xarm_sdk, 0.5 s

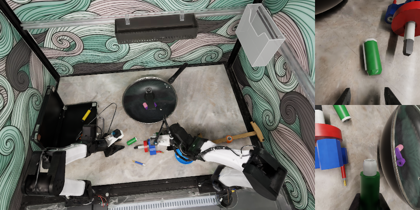R 238 -70 95, 58 47 -66, 78 -11 62, 20. L 237 156 25, 24 -71 -66, -93 -35 4, 42. Camera -116 -31 968, 52 -2 -86, -9 -100 -3
right.set_servo_cartesian([238.0, -70.3, 95.1, 137.1, -25.3, 104.0])
right.set_gripper_position(180)
left.set_servo_cartesian([236.8, 156.5, 25.5, 176.8, -49.0, -66.9])
left.set_gripper_position(388)

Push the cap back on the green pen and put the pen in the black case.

right.set_servo_cartesian([238.0, -70.2, 95.1, 137.0, -25.4, 104.0])
right.set_gripper_position(0)
left.set_servo_cartesian([247.7, 151.5, 37.9, 180.0, -51.7, -69.5])
left.set_gripper_position(387)
